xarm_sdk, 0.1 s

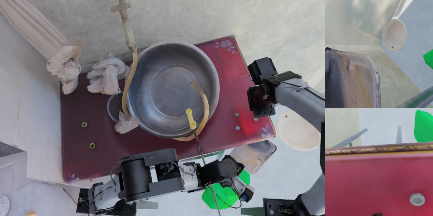R 344 -201 39, 17 2 -98, -97 -15 -17, 0. L 145 -152 -47, 30 -71 -64, -54 43 -73, 9. Camera -5 -1 855, 39 15 -91, 6 -99 -14
right.set_servo_cartesian([344.1, -200.9, 39.2, -170.1, -0.4, -81.2])
right.set_gripper_position(0)
left.set_servo_cartesian([144.9, -151.5, -47.4, -131.1, -14.9, -144.7])
left.set_gripper_position(79)

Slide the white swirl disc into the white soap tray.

right.set_servo_cartesian([341.2, -202.1, 30.3, -170.0, -0.4, -81.3])
left.set_gripper_position(0)
